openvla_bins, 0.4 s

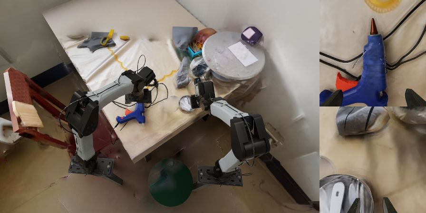R 195 -41 1037, -13 -14 98, 98 -20 10, 31. L -107 -28 994, -3 30 95, 100 -2 4, 82. Camera 956, 0 -46 -89

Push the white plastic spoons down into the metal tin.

128 129 130 128 128 128 82 128 128 128 128 128 128 227
